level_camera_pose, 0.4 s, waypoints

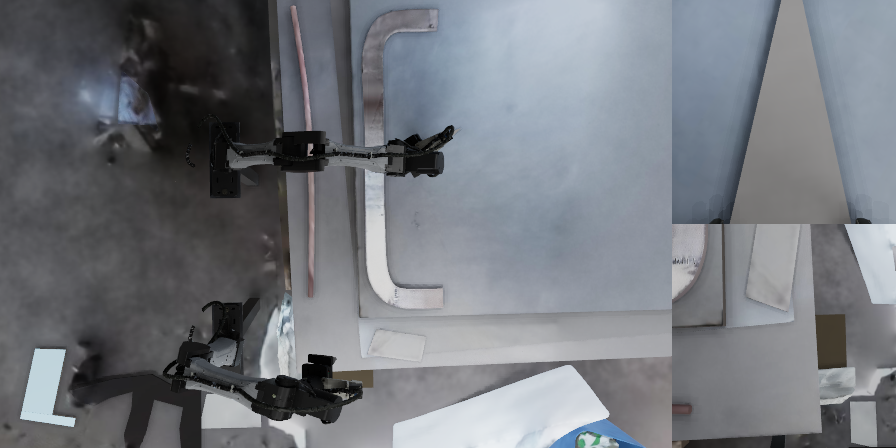R 46 1690 -366, 48 88 1, 0 1 -100, 93. L 307 1967 205, 44 85 28, 53 0 -85, 53. Camera 2000, 3 100 0, 100 -3 0
R511923159548588501500501400093 L577992301544585528553500415053

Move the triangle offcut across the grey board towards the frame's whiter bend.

L576987300541587526552500415048
